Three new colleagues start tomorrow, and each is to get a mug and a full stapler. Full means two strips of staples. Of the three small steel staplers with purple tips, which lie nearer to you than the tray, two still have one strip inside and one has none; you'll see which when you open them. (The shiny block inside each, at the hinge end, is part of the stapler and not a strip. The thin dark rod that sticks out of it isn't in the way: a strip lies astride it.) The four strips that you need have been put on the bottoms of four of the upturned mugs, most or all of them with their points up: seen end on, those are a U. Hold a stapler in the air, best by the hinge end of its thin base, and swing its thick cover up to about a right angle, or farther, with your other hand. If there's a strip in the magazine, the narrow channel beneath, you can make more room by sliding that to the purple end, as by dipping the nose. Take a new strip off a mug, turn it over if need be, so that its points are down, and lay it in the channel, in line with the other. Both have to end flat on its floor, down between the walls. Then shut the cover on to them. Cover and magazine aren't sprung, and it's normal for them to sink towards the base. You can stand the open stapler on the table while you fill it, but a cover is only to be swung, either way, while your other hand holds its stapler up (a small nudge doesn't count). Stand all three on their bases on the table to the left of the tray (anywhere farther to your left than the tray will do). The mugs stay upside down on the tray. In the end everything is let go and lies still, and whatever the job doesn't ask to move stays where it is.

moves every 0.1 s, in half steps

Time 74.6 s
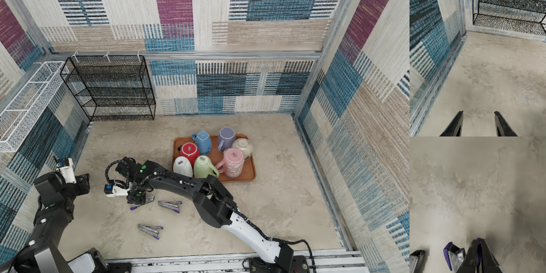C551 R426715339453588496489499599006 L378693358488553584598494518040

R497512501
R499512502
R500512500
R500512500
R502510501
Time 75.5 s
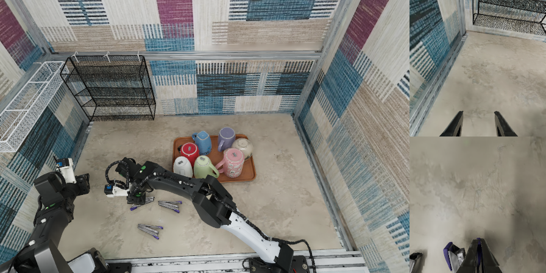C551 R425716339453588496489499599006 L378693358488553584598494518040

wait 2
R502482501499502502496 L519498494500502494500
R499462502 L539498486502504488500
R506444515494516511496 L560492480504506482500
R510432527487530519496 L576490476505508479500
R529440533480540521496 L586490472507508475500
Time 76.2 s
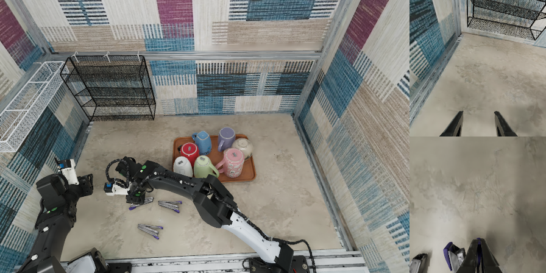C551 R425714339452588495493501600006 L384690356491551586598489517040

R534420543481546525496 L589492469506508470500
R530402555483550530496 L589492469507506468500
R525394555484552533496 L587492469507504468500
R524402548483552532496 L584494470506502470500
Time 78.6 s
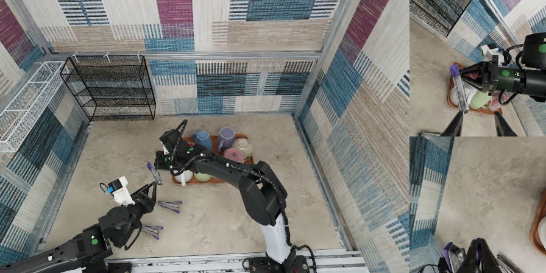C551 R451687364432569526574563525006 L454673339532515594571431487040

R530444529504528514496 L511478510503492491500
R526446528504524514496 L506474515503492491500
R528446529504524514496 L505476516501490492500
R528444529504524514496 L504484518499492496500
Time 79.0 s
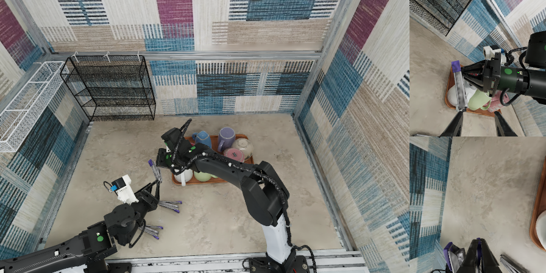C551 R453686365433568529574566516006 L456673340530516594571430489040

R528442529506524513496 L504486518499490497500
R527442526506524513496 L502488520499490497500
R526446524507520511496 L501486515501492496500
R523450520509516510496 L495486509501492496500
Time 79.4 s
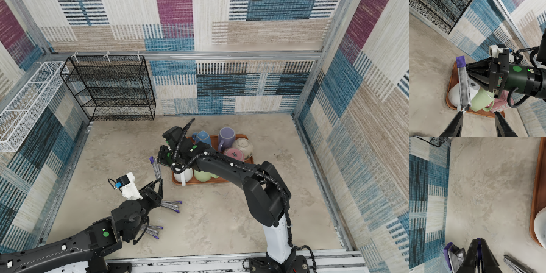C551 R454684366433567531573568509006 L458674342528519594572431493040

R521452520510512508496 L494484504504494495500
R519454517512510508496 L494480504504494495500
R519454517513510506496 L494480504504496495500
R519454517513510506496 L494480504504496495500
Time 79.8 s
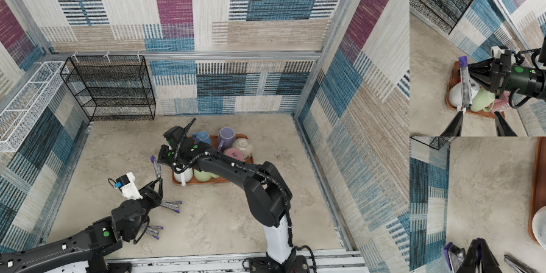C551 R455683367433567533572568507006 L458674343527519594572431493040

R516456516513508506496 L495484502503496497500
R509472511509506505496 L496490501
R502492507 L497494501
R499506502
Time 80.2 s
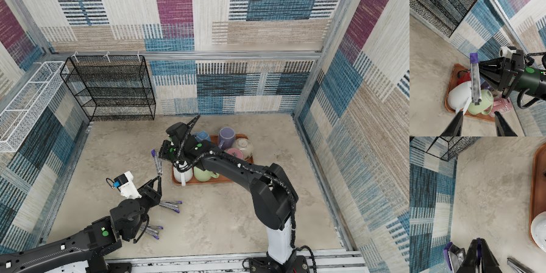C551 R456677369432563539570571509006 L457672343526518595571430494040

R500512500
R498510499
R498508499
R498506499
R498506499
R498506499
R498506499
R498506499
R498506499
R498506499 L504506512496496499500
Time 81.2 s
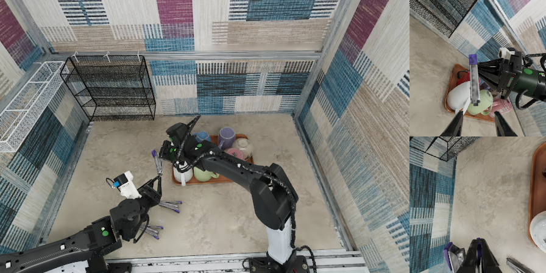C551 R457677369433563539571570508006 L457672343526517595571430494040

R498506499 L506512525492492499500
R498506499 L509516535490488499500
R498506499 L507518534490488499500
R498504499 L505518529492490499500
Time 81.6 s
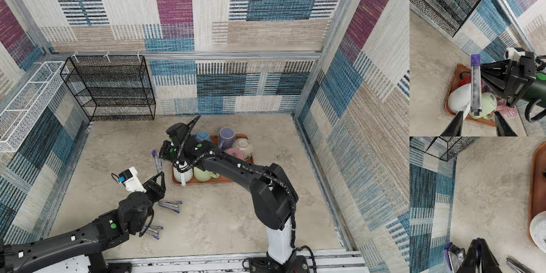C551 R457677369433563539571570508006 L458674348521522595572430501040

R498504499 L501508522494492498500
R499506502 L502506520496492499500
R499504502 L502510518496494501500
L500514517496494501500
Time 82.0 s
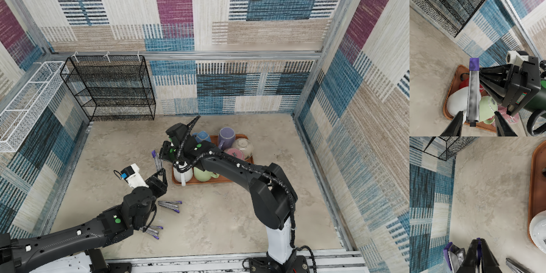C551 R457678369433563539571570508006 L459674351518524595571430504040

L500512519496494501500
L500510517497494501500
L501508511
L500506506
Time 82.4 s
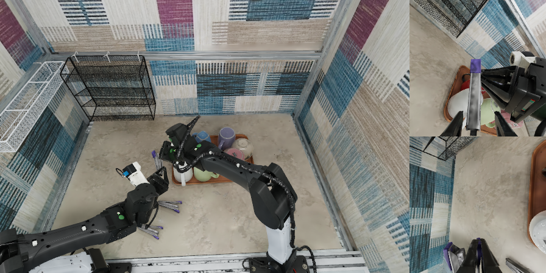C551 R457679369433564539571570508006 L459675353516525595572431506040

L499504504500498500460
L499504504500498500460
L503498503501500496483
L506498500501500496484
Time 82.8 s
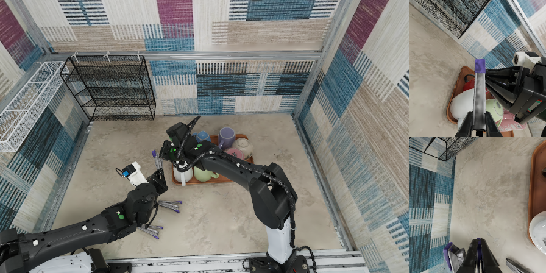C551 R457678369433563539571570508006 L458676354514526595573432508016

L506498502501500496484
L504498501501500496484
L502496501
L503496499
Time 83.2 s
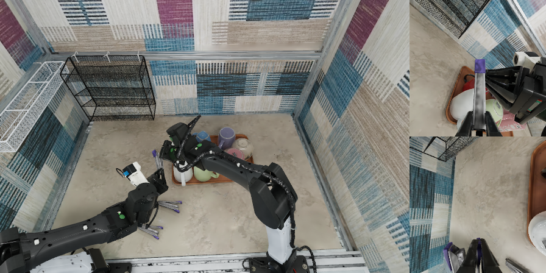C551 R457678370433563539571570508006 L458676354514526596573432508016

L502496501
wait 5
R499498497500500500514
R499498497500500500510
R499498497500500500507
L501504498
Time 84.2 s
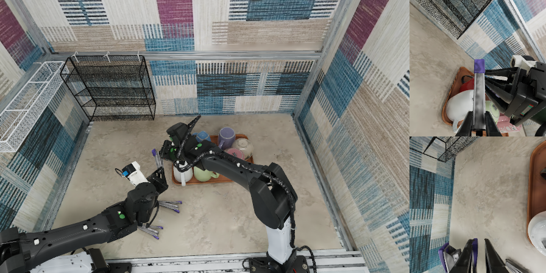C551 R457678370433563539571570507015 L459674354514524596570429508016

L499508497498502506490
L499508497498502506490
L499508497498502506490
L499508497498502506490
L499508497498502506490
R515486488501498503500 L499508497
R528472480503500503500 L499508497
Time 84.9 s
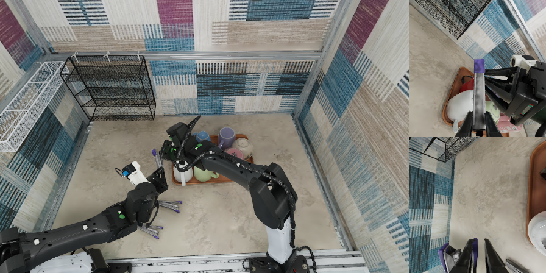C551 R457678370433563539571570507015 L459674354514524596571430507016

R540460471505498504500 L499508497
R547450468509496505500 L499506497
R545456467519488507514 L508502494504512501490
R545474469528480505514 L518496489508524501490
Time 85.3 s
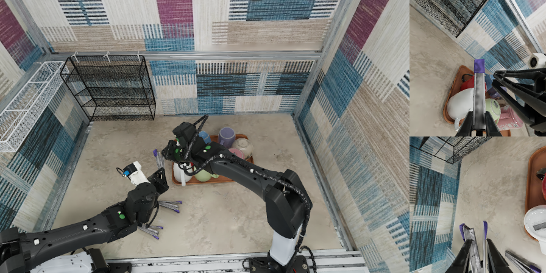C551 R462671365431560541569572511021 L459675354516525595572431506016

R544494471535474504509 L520498484513538506490
R539496473539470503500 L519492481518544510490
R540494476543468504500 L518492479521548514490
R539488478547468506500 L523492476523552514490
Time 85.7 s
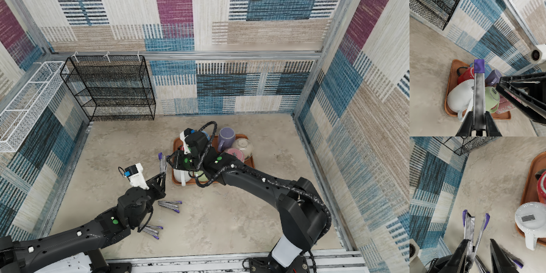C551 R469674358426554539566568531029 L461678351534524591577437487016

R539488473547466506500 L524494472522554516490
R537488473547466506500 L525494471524556517490
R538490471547466506500 L526490469525556515490
R538492471547466506500 L526490469525556515490
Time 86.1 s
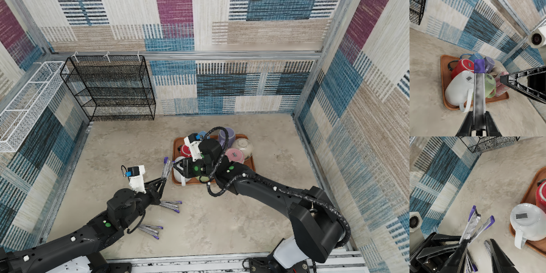C551 R474675355420548537560562550029 L463680348551523583577445468016

R536494468547466506500 L526490467525556515490
R537496466547466504500 L524488466527556514490
R538498464547464504500 L521490465527556514490
R538498462547464504500 L519490464525556513490
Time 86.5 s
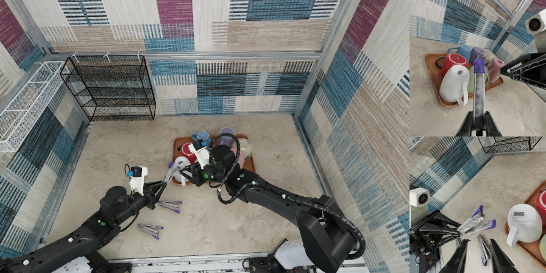C551 R481676350414540532550550571029 L464682344569523569571456444016

R538500462547464506500 L519490462525556513490
R538502458545464505500 L520494460523556514490
R538504458546464503500 L518500460522556516490
R540506457546464503500 L517502463519556517490
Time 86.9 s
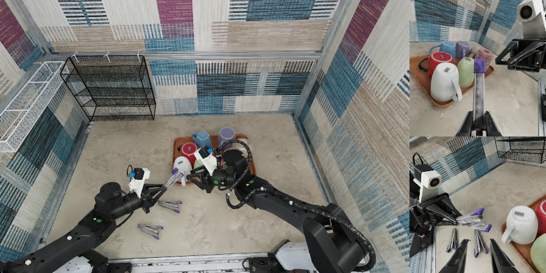C551 R486677345409533526537536586029 L465684339581525553558467426016

R541508455544464502500 L516500467518554517490
R542514453541464504500 L516496467518554515490
R540516452541464504500 L512498466518554515490
R538518452539464503500 L509502467516552516490
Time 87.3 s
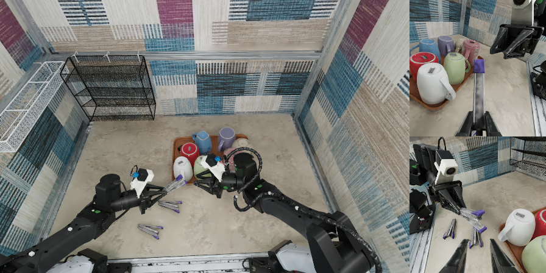C551 R492678341406528518524519595029 L466685336589530535542477412016

R533518454538464500500 L509502467516552516490
R527520459538466500500 L508504465516552516490
R510524465526470498500 L507504468514544513490
R498532470512474496500 L505504472512536508490
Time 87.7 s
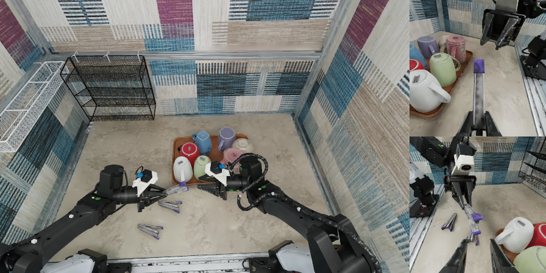C551 R494677338404524511511500599029 L467685334591536519524489404016

R490534475502480494500 L504502476511530506490
R489532482498484495500 L502498482508524503490
R487524483497484497500 L503494486506520502490
R488518485497486497500 L502492488504518499490
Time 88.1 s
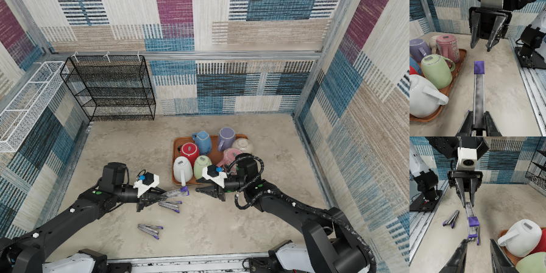C551 R493680337404526506506497600029 L467686332591539513516495401016

R492518487494488498500 L503492492505514498490
R498516487494492498500 L503490497506510496490
R502516488492494497500 L503490497502506494490
R504516489492494497500 L503488497499506496490
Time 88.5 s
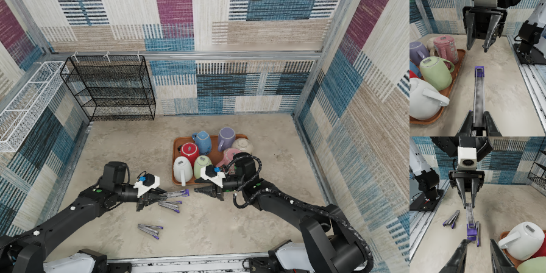C551 R491680337404526504503496600029 L467686332591540511512500401016

R504516489492494497500 L503488497498504495490
R504516489492494497500 L503488497496504494490
R503514491494496498500 L503490497496504494490
R503510492494496498500 L503490497496504494490
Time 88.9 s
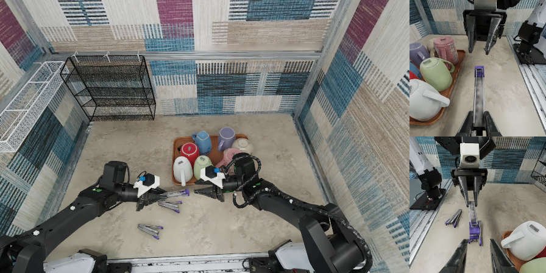C551 R491681336404527502501498600029 L468686332591540510511500401016

R504508495 L503492497496504494490
R503506497 L503494497496502494490
L501498496
hold
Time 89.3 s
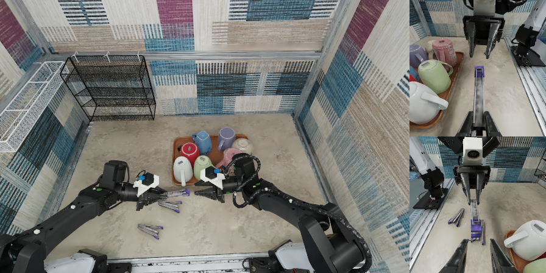C551 R491682335404527500500500600029 L468685332592538509510499400016

hold
hold
hold
hold
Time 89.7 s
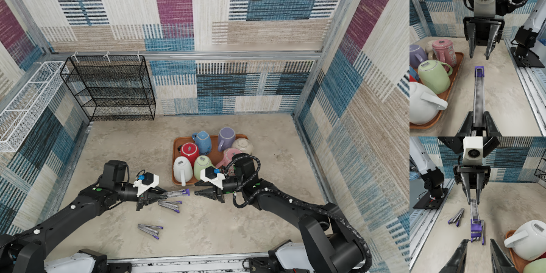C551 R491682335404527500500500600029 L468684332592537508510498401016

hold
hold
hold
L498504499
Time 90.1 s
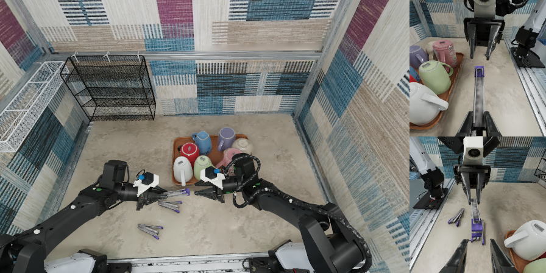C551 R491682335404527500500500600029 L468684332592537509510499401016

R492504499500498500500 L498504499
R482506498498494499500
R465510496494490498500
R453508494494486498500
R452502492496486499500
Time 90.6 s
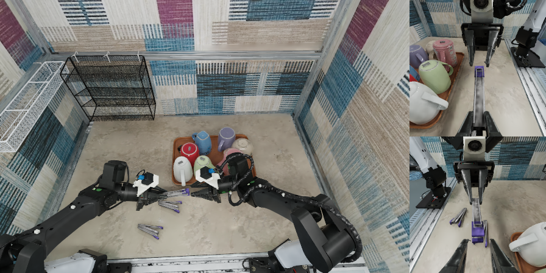C551 R487685335405529494495504600029 L468685332592537509510498401016

R458502494498488499500
R463502496498490499500
R465502496498490499500
R475500498499494502495
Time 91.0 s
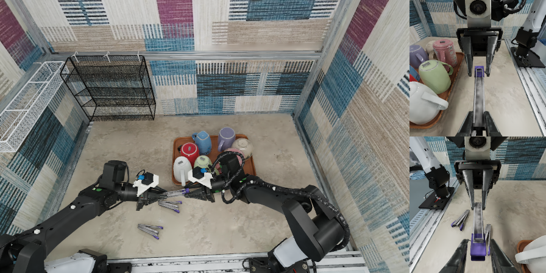C551 R482686334405530488490505599028 L468685332592537509510498401016

R484498497499496502495
R492496497501498503495
R492494497501498503495
R492494497501498503495
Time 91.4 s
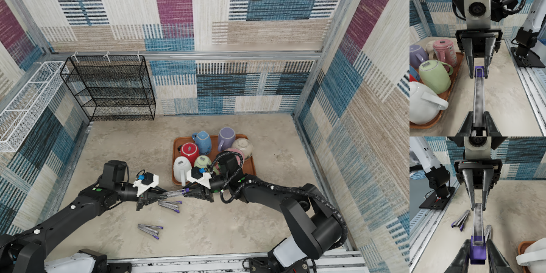C551 R481686334405530488489506599021 L468685332592537509510498401016

R492494497501498503495
R494496498499498502495
R496496499500500500495
R496496499500500500495
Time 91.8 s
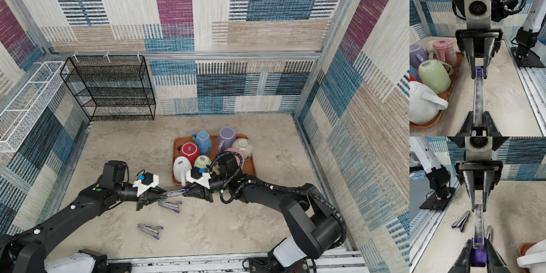C551 R481686334405530487489506599017 L468685332592537509510498401016

R498496499500500500495
R498496499500500500495
R498496499502500501508
R498496499
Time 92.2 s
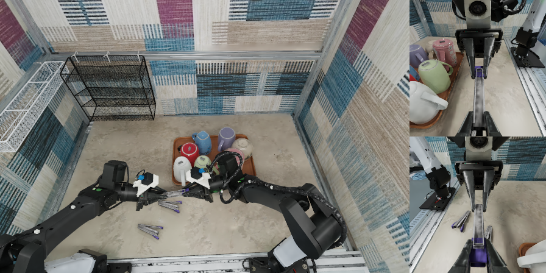C551 R481686334405530487488506599017 L468685332592537509510498401016

R498496499
R497496501
R497496501
R498496499
R496486501500502500500
R494478500499504497500
R484454503502504501500
R474434502505504504500
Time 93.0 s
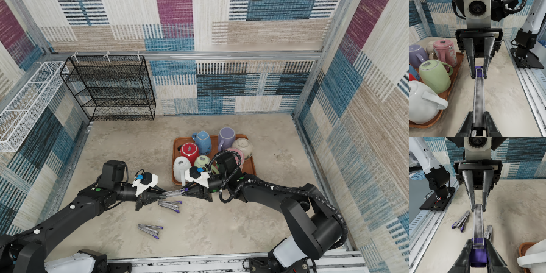C551 R480685334406532488490508599017 L467684332593536509510497401016

R459414503508502513500
R446394504515502524500 L504504501
R430386499516500533500 L507506498502500505490
R415376494519496543500 L510506497502502505490
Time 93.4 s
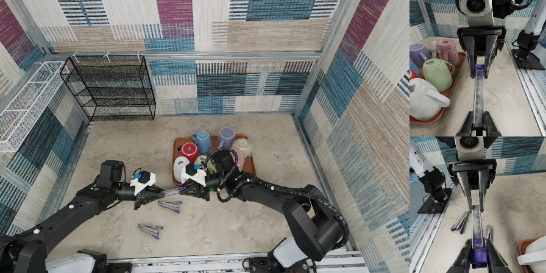C551 R478685335407535492496513599019 L465684333593536510513496401016

R422376494523494544508 L514504496504504506490
R412376486524488548500 L519504494506506506490
R417374482528486548508 L524500491507508505490
R423372478530484547500 L525496488508510501490
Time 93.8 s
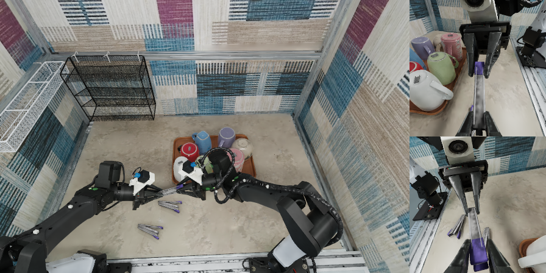C551 R475686337406535496502518598023 L463686334591540514517494402016

R429368473534480548508 L530490487510514497490
R433366468535478546500 L531486483510516495490
R435366467535476546500 L534484482510516495490
R438372466534476543500 L534484482510516495490
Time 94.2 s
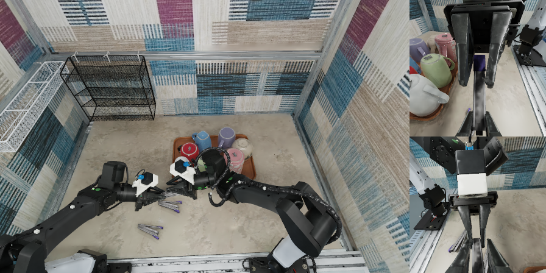C551 R465673333403522490491506599021 L467686332591540510512496401015

R472436490515490529508 L512486496508508496490
R490494511501504511500 L501490503
R484516509494506504500 L499492502
R483532511491506497508 L499492502
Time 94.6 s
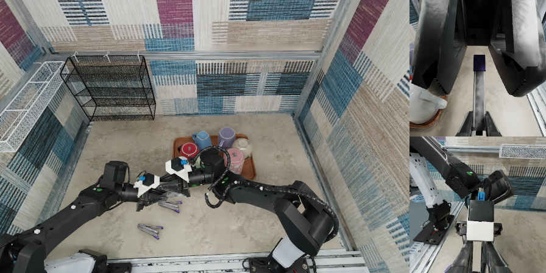C551 R461665331401510486486500599019 L468685331592539508510498400015

R482534509491506495500 L499494504
R484532509493508495500 L499496504
R483528513495510496508 L499496504
R482528515495510496500 L499498504
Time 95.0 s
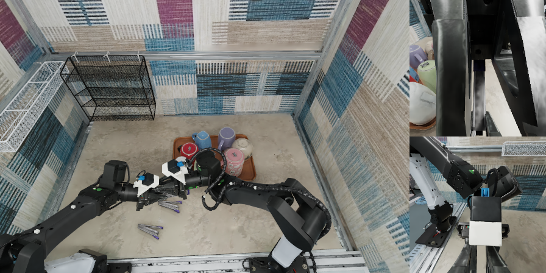C551 R459667330402509484484503599017 L468685331592538508509499400015

R484526516495510496500
R489524519496512494508
R495522521498512495500
R498522523498512495500
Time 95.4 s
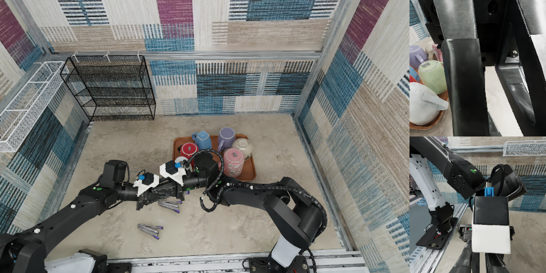C551 R457668329402508483483504599015 L468685332592538508509499400015

R498522523498512493508
R499522521498512493500
R499522521498512493500
R500522519498510493508
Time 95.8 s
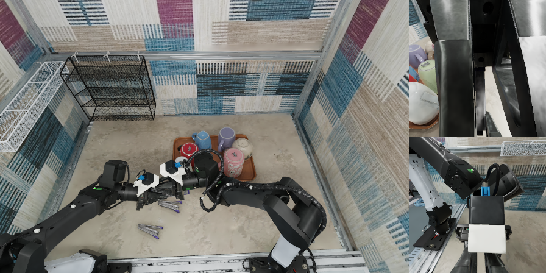C551 R457668330401508486486504599014 L468685332592538508509499400015

R502520513498508493500
R501516509499504496500
R502512505499502496508
R503510503
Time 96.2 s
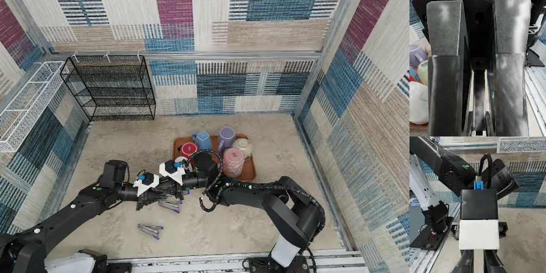C551 R457670331401510488489505599012 L468685332592538508509498400015

R504506501
R503504499500500500508
hold
hold
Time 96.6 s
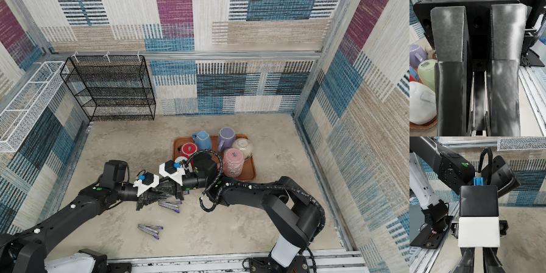C551 R457670331401511488489505599010 L468685332592538508509498400015

R503500499500498500508
hold
hold
R501500498500500500508
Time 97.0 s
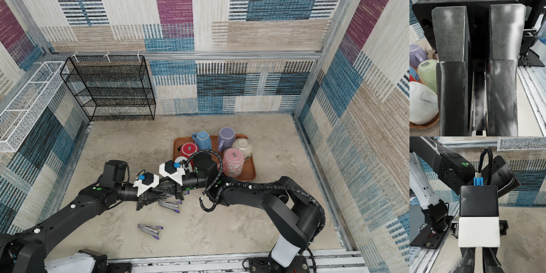C551 R457670331401511488489505599008 L468685332592538508509498400015

hold
R501500498500500500522
R500500500500500500522
R501500498500500500512
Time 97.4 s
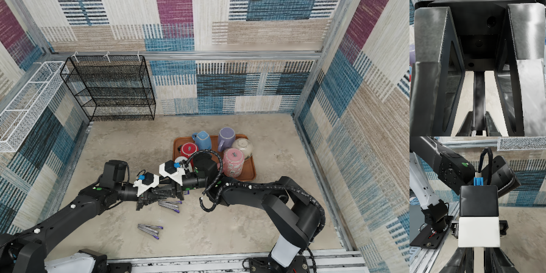C551 R457670331401511488489505599029 L468685332592538508509498400015

hold
hold
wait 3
R530498504500506500500
R561496508501512503500
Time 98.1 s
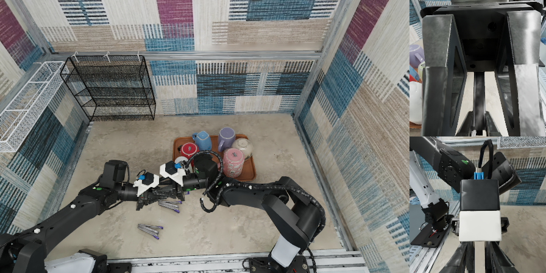C551 R459672331401513489490507599029 L468685332592538508509499400016

R555488506501512503500
R557482511500510500500 L487510508495488509490
R559488512496510494500 L474520519491478520490
R572508523487520483493 L460522529488466530490
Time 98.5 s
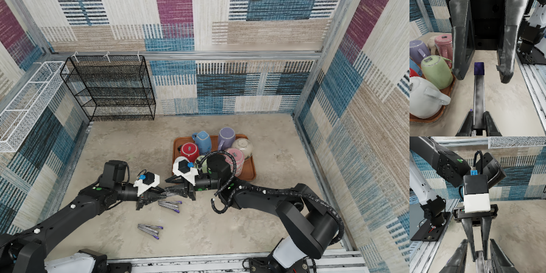C551 R469672334401514497498508600028 L466687333589543512514498401016

R579516536481528474493 L450516536486458533490
R575518541481534470500 L442506546490454535490
R575526545478538465500 L438504551490450535490
R576530550476542464500 L437508554491448531490
